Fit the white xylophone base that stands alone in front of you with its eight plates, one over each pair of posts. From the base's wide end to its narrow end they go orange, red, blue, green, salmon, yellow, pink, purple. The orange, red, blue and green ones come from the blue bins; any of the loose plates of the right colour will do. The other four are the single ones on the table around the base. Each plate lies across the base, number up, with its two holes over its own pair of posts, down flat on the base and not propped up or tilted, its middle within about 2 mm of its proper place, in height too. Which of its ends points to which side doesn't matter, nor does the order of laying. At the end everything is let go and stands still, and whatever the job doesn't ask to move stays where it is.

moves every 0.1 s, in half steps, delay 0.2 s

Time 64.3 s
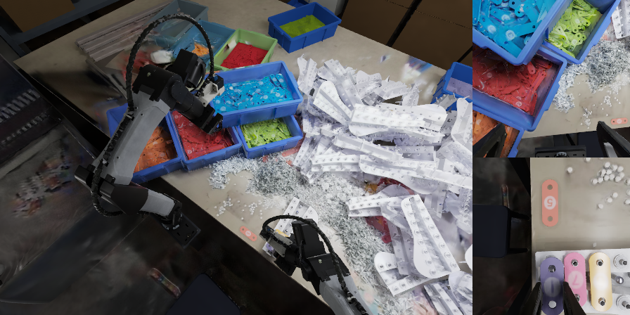C560 R530694276463589526559501581023 L477634362530588536578499437093

R497498502
R497498502
R496502501
R493506500498496501500
R493508498
R493506498
R494500499
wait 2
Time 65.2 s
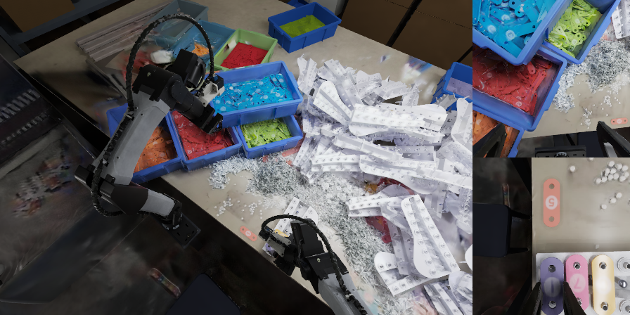C560 R530695276462589524558502582023 L477634362530588536578499437093

R498500501
R500502503498498501500
R501504502
R501504502497498500500
R501502502
R501504502496500501500
R501504502
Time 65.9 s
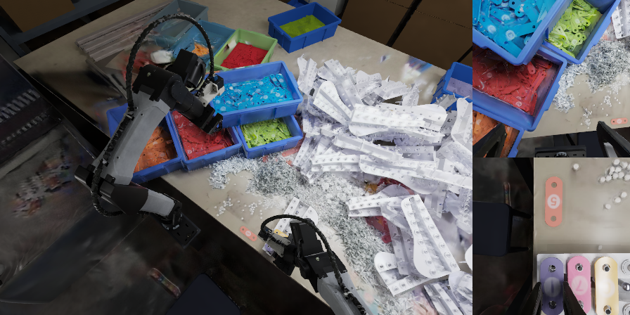C560 R530696275462590523556503582023 L477634362530588536578499437093

R501504502
hold
hold
hold
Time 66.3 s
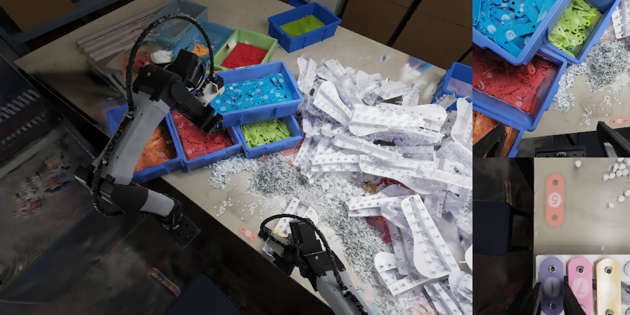C560 R529696275462590522556503583023 L477634362530588536578499437093

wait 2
R500498500
R500498500498500501514
R500498500500500500506
hold
R504498502
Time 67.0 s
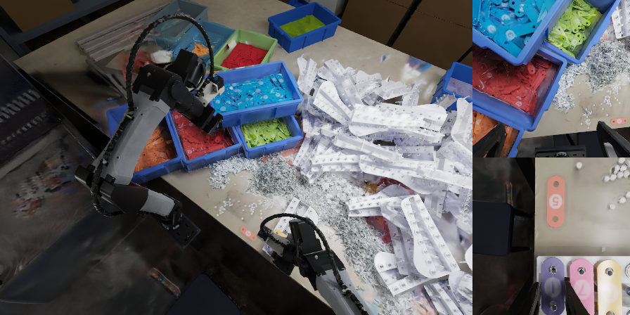C560 R529696275461590521556505583030 L477634362530588536578499437093

R504498499
R503498500
R504498502
R506498501
R506498501
R504498502
R504498502
R504498502
R504498499
R506498501
R503498500
R503498500
R503498500
R506498501
R506498501
R506498501
R503498500
R504498499
R503498500
R506498501
R506498501
R506498501
R503498500
R504496502
R504492502
R502482503 L500502497500502500460
R504474505 L502504496500504500460
